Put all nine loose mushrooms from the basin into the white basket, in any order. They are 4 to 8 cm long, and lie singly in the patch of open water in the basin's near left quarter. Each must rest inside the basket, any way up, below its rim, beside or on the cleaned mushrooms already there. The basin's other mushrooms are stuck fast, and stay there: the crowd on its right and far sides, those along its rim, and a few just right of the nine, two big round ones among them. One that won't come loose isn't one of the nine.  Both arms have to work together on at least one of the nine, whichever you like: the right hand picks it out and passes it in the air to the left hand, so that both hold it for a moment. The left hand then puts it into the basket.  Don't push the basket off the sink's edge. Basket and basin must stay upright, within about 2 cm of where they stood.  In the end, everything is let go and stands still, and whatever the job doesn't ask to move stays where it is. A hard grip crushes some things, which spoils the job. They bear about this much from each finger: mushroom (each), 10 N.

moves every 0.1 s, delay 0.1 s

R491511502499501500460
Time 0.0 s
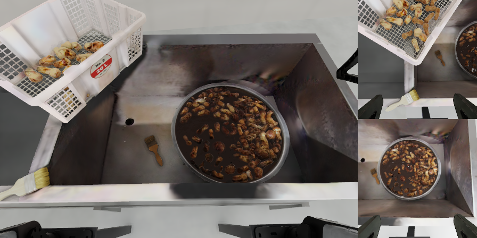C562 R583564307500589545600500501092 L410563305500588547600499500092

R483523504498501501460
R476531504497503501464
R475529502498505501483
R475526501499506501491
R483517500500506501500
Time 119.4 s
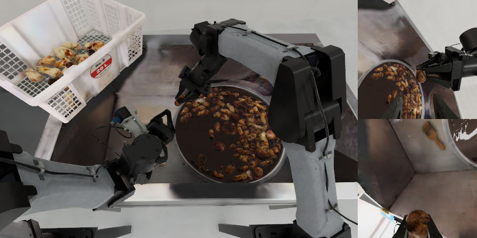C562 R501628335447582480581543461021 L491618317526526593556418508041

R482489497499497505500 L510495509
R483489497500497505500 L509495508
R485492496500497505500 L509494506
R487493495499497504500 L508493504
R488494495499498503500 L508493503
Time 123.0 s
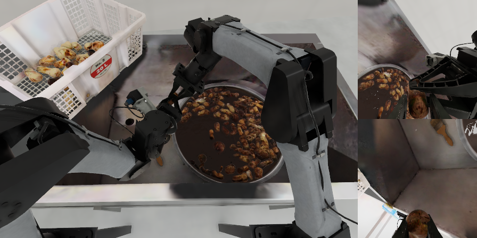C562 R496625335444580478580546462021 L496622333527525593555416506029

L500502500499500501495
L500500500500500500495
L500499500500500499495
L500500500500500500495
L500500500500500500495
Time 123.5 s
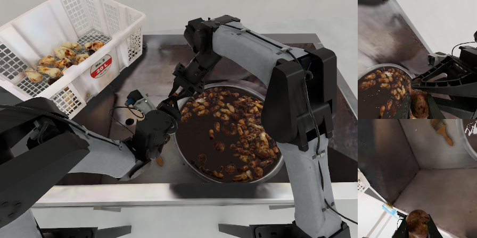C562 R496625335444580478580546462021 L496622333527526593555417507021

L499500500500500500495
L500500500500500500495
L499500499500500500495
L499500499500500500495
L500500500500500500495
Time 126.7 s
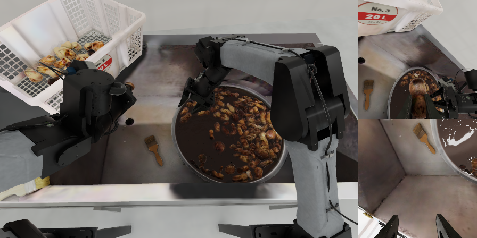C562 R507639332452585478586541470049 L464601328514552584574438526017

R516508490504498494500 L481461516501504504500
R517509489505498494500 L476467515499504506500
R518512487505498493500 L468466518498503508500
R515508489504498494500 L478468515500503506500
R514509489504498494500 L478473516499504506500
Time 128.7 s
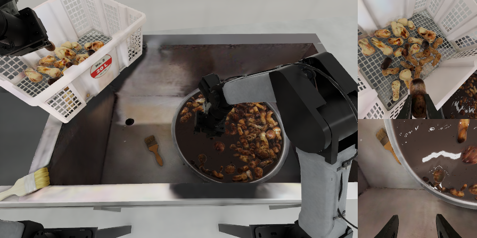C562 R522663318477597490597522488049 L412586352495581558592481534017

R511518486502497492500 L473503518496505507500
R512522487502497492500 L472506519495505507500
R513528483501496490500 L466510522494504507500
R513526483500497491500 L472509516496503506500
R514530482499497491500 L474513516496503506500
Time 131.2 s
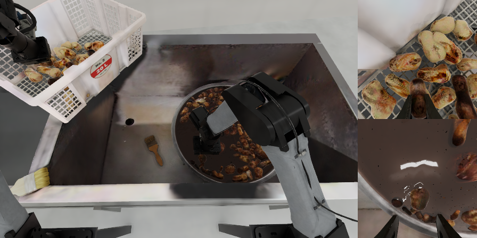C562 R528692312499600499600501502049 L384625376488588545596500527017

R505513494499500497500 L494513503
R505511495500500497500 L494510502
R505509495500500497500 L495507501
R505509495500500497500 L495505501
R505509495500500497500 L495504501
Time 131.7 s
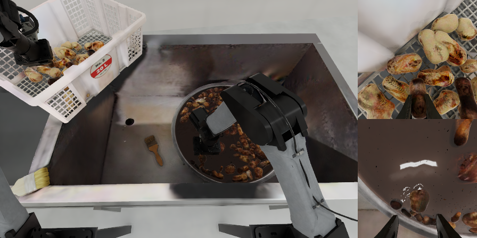C562 R528694311499600499600501502049 L383627377488589545596500527017

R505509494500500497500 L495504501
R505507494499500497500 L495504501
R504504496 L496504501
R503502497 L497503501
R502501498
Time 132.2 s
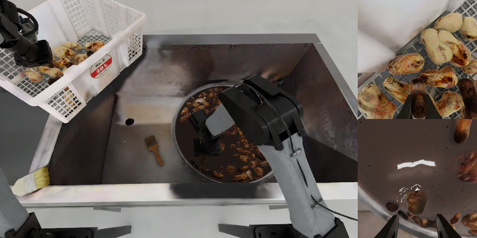C562 R529695311501600499600499503049 L383629376487589544596500528017

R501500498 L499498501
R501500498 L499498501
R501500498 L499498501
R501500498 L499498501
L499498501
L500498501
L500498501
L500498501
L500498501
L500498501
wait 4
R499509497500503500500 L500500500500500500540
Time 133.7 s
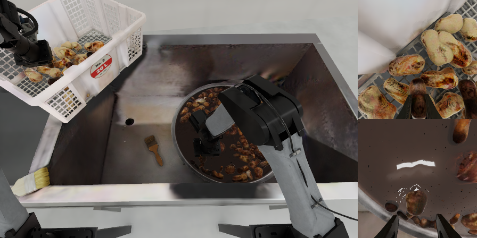C562 R529695311502600499600499503049 L382629377487589545596500528017

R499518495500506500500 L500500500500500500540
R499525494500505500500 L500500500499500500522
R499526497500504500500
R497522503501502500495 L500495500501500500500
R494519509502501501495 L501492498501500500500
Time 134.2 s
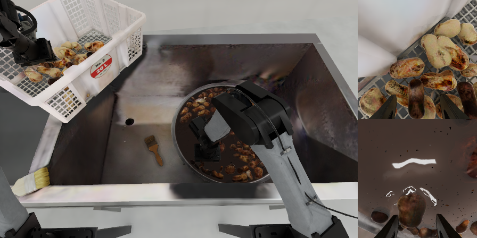C562 R531704306503600496600497498048 L382627378487588546596500528057

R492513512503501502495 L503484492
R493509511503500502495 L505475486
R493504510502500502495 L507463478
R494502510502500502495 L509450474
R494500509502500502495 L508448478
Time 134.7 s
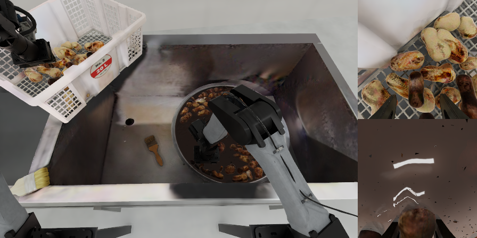C562 R531708307503600496600497498039 L383625374488589544596500528057

R494500509502500501495 L510448478502500501500
R494500509502500501495 L513454473
R494500509502500501495 L513463475
R495500507502500501495 L515460475
R497500504501500501495 L518458473502499500500
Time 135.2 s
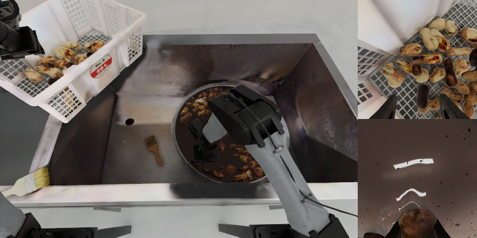C562 R530708308502600497600498498032 L385609367487588545596500528057

R499500502501500501495 L517462474
R499500501501500500495 L521461474505498498500
R499500500500500500509 L525463472506498496500
L525468473505498495500
L529467474507498494500
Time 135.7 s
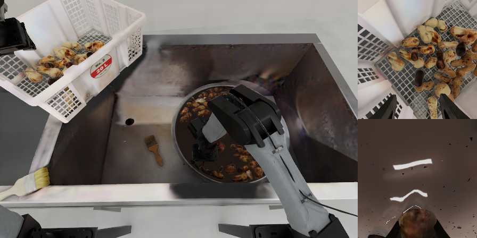C562 R529709309502600498600498497032 L389596358487587548596498530057

L534470472508498492500
L533475474507498492500
L537476476509498491500
L540480476510498491500
L539485476508498491500
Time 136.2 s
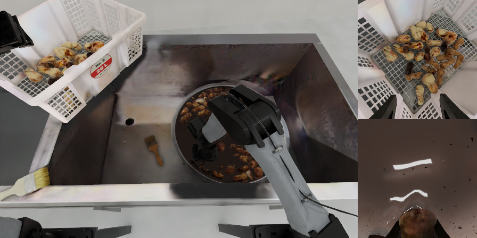C562 R529709309502600498600498497032 L398587350491583555594489532057

L542488476508498490500
L543492476509497490500
L542497476507497490500
R497496505502500501500 L542499476508497489500
R495491509503500502500 L541501476508496489500
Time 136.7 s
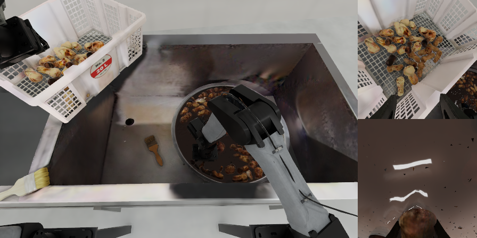C562 R529709309502600498600498497032 L414584343497576565592477531057

R494489511503500502500 L537504476507496490500
R494480510503500502500 L537505476507496489500
R494471509503500502500 L536508475508495489500
R494466510503500502500 L533509476506495490500
R492455510503500503500 L531510476505495490500
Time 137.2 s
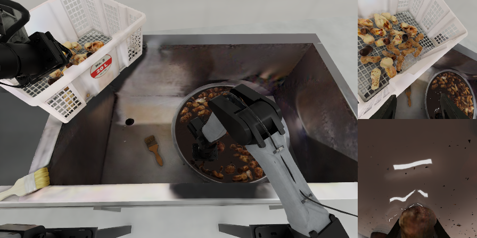C562 R529707309502600499600498497032 L430585336506567574588462527057

R492448510502501504500 L529511478506495490500
R492444508501502505500 L529513477506495490500
R488443510500503508500 L529515476506495490500
R487444510499504511500 L528516476506495490500
R487446509498505512500 L527517477506495490500
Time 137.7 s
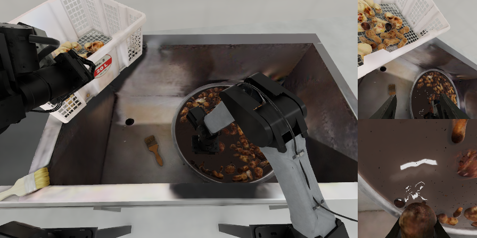C562 R526688312499600497600501496032 L446589329514557581582447523057

R486447510497505513500 L526518477505495490500
R486447512496506514500 L525519478505495490500
R483446516497507516500 L524520478505494491500
R477443523499507517500 L522521478505494491500
R474441526499508518500 L521522479505494491500
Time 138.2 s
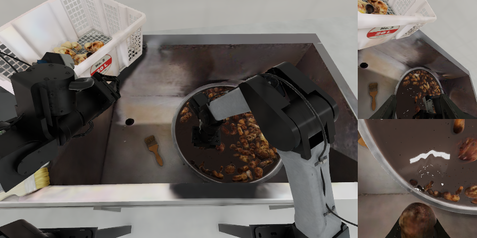C562 R523675312489599489599509490032 L459594323520547586575436518057

R474441526499507518500 L520523480504495491500
R475442525498508518500 L520526481503495492500
R474442525498508518500 L521530481502495493500
R474442525498507518500 L520531482502495494500
R473440526498507518500 L519531485502496495500
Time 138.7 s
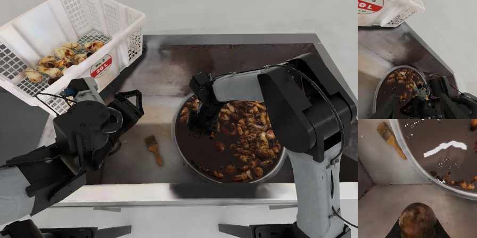C562 R515660318474595483596522481032 L473600318526535590565425511057

R473440526498507518500 L519531487502496495500
R473441526498507518500 L519531487502496495500
R474443525497507517500 L519531491501497496500
R475448523496506515500 L516529496500497497500
R478457520496506513500 L514525499500497498500
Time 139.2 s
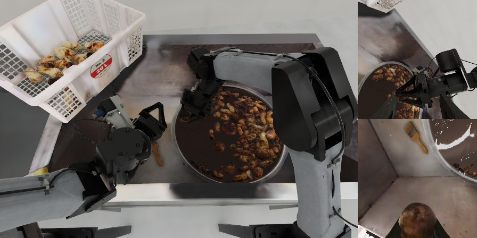C562 R505641326459589480589535472032 L485609315528527592558418506057

R483469516495505511500 L514516500501498497500
R491484508495504508500 L510505500502498497500
R492486508496503507500 L507502503501498498500
R493485508497503507500 L505501505
R493483510498503507500 L506502506
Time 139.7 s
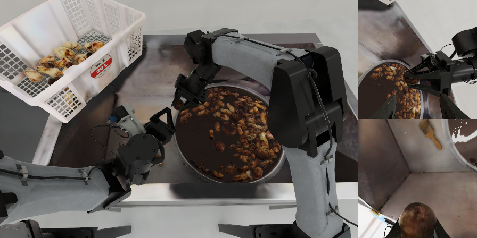C562 R499632330451585479585541467032 L490616317527526593556418507057

R494484508498502506500 L504502505
R495486508498502506500 L504502504
R495488507498502506500 L503501504
R496488506498502505500 L503501504
R496487506498502505500 L503501505
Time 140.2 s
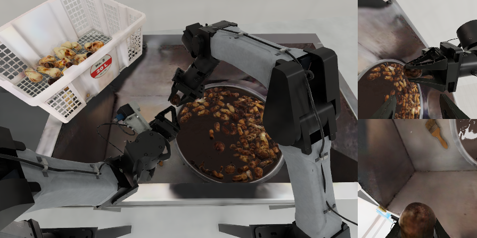C562 R496628333448583478583543466032 L492617319527526593556418507057

R496488507498502505500 L502501504
R497491505498501505500 L501500502
R499494504499501504500
R500495503499501504500
R500495503499501504500
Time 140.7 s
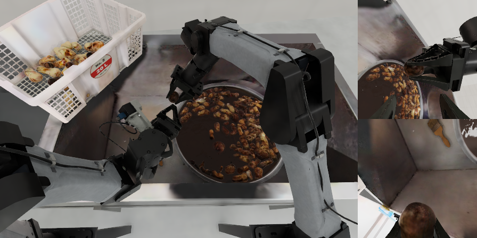C562 R495626334447582478582544464032 L493618320527526593556417507057

R501495502499501504500
R501495503499501503500
R502496502
R501497502
hold
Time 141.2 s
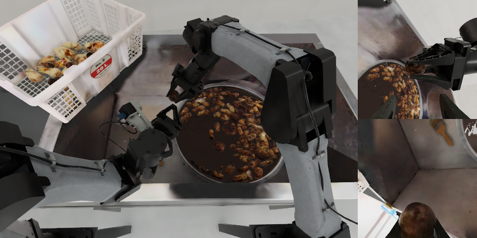C562 R495625334444580477581546463032 L493618320527526593556417507057

hold
hold
L498504512
L496508523
L497509521
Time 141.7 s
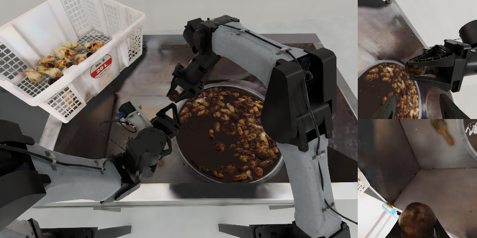C562 R495625334444580477580546463032 L492618322527525593554416507057

L504509519
L510505518501503501500
L511505519501503501500
L509506516500502502500
L508505513500502503500
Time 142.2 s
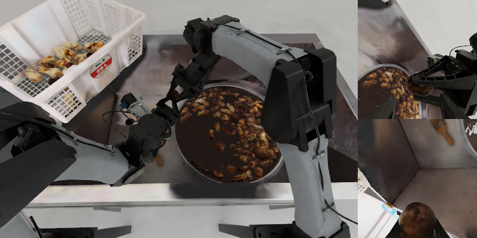C562 R495625334444580477580546463032 L493621331526525593553416508057

L507504512500502503500
L505506510500501503500
L503507507499501503500
L502507507499501503500
L503506508499501503500
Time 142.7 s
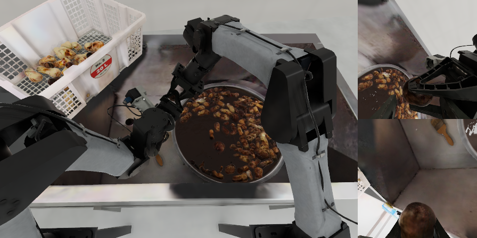C562 R495625334444580477580546463032 L495621335528524593553415506057

L503506510500500503500
L501505508500500503500
L500504506500499503495
L499503504500499503495
L498503504500499503495
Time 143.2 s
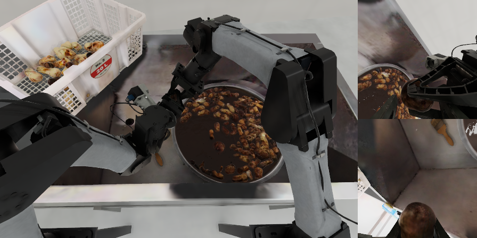C562 R495625334444580478580546463032 L496622336529525592553415506054

L497504504500499503495
L497504503499498503495
L497504503499498503495
L497502502500498502495
L497501501500498501495
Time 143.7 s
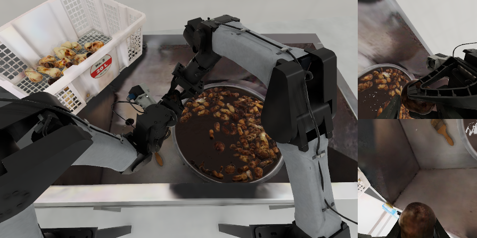C562 R495625334444580478580546463032 L497622337529525592555416506046

L497502501500498501495
L498501501500499500495
L498500501500499500495
L498500500500499500495
L498500500500499500495
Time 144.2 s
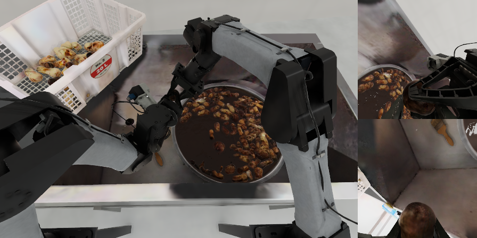C562 R495625335444580478580546463032 L496623337528526592555417506038

L498500500500499500495
L498500500500499500495
L498500500500499500495
L498500500500499500495
L498500500500499500509
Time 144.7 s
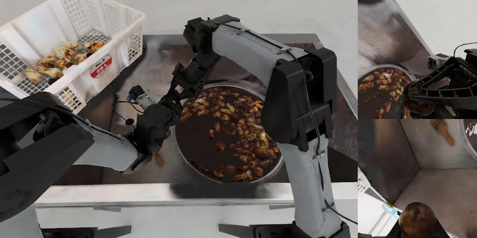C562 R495625335444580478580546463032 L496623337528526592555417506035

hold
hold
hold
R500501500500500500517
R500501500500500500517
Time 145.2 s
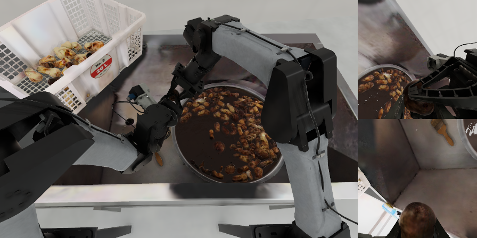C562 R495625334444580478580546463035 L496623337528526593555417506035

R500501500500500500509
L504501498
L504501498
L504500498
R503500507 L501497486
R507500514 L497494474
R510502519 L485484471499502500500
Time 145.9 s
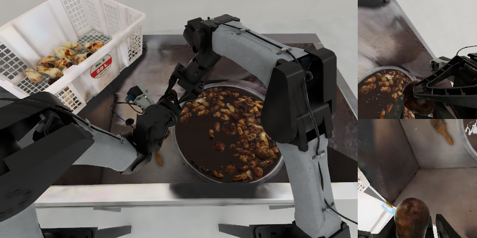C562 R496624334444580476581546463048 L494624336525527593557418509035

R513505523 L480467476501501499500
R513506519 L481460483502502499500
R514508517504499499500 L478462492501502501500
R516511515504498498500 L473467499499502504500
R519514515505497497500 L471466503499503505500
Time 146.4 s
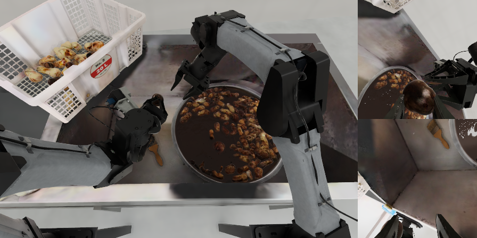C562 R501626340445580477581545463048 L481616330520533592560422515035

R516513514504498498500 L483470502500505503500
R517515513505498497500 L486471503499506504500
R518515512505498497500 L483473505497507506500
R520518510505497496500 L480464510499507506500
R518518508503498496500 L491458512503507502500
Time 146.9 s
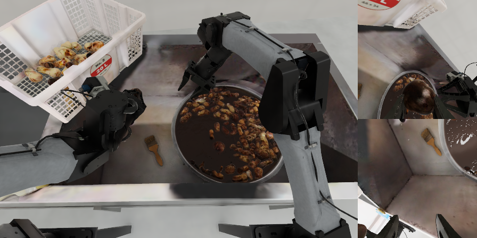C562 R507630343448583479584544467048 L467612331514543589567430523035

R520520506502498495495 L493457513503508503500
R520523505503498495495 L488461513500508505500
R523527505503497494495 L481458516500507506500
R520522503501498495495 L490458514503507503500
R520519505503498495495 L490459514503508504500
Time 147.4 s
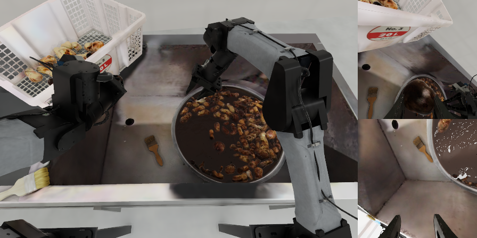C562 R514636344454586480587540471042 L456603336509551586573438529035

R521522505503497494500 L485463513500509506500
R523525503503497493500 L478460516500508507500
R519519504503498495500 L488460514503508505500
R521521503502498494500 L488461515502509505500
R521520504503497494500 L483466515500509506500
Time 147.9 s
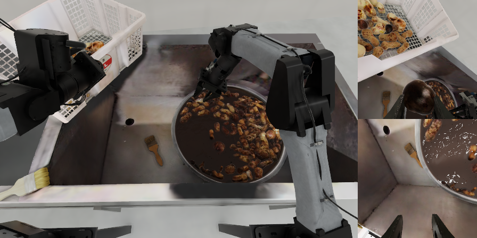C562 R520642346459590483590536476038 L444596341505558582579448532035

R523522505504497493500 L476465519499509507500
R520520503503497494500 L486473516500509506500
R520520502502497494500 L487479516498510507500
R521521503503497494500 L483482516497510507500
R523525503503497493500 L474479521497509508500
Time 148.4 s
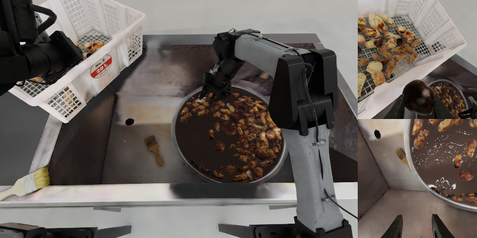C562 R527648347466593485593531481038 L432589346501564577584458534035

R520522501502498494500 L482480517499509506500
R519522501502498494500 L483482518499509506500
R519525501502497493500 L481486518497510507500
R521527501502497493500 L473487522497509508500
R519524501501497494500 L481488518499509506500
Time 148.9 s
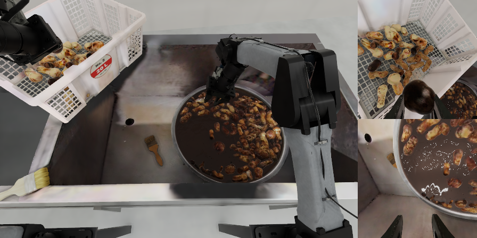C562 R532654348472595489595527486038 L418586352496571570588470536035

R520527499500498493500 L483493520498509506500
R519529500501497493500 L483498523497510506500
R520532499502497492500 L477503528497509507500
R517527498501498493500 L485503522498508505500
R518527497500498493500 L489506523498508505500
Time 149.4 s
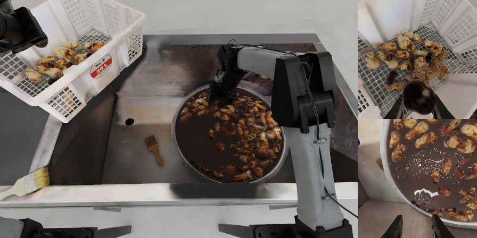C562 R537661349479597492597521491038 L405589359491576564591481536035

R518529499501498493500 L490508526498509505500
R519532499501497493500 L486514531497508506500
R517528496499498494500 L489513523497507505500
R516529496499498493500 L492515524497507504500
R515529498501498493500 L492514526498507505500
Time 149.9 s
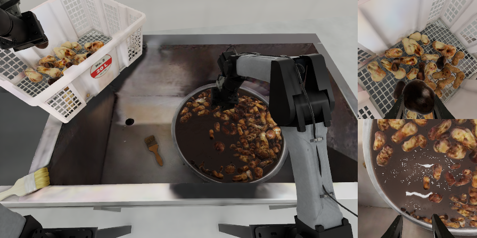C562 R542669350485599494599514495038 L398598367489581558594489532035

R515533498501497493500 L489518532498506506500
R514528495499498494500 L492516523497505505500
R513529495499498494500 L493519523499504503500
R513530497501498494500 L493519526502503502500
R513533498501498493500 L491522531503503501500
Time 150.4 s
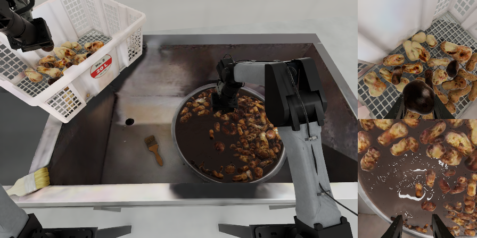C562 R545678351491600496600509499038 L394608376488584553596496529035

R512528494499499494500 L494518526502503500500
R511529494499499494500 L495519526503503500500
R509528498501498494500 L497517529504503500500
R508528498501498494500 L498517530504503500500
R508527496500498495500 L499518527503503500500
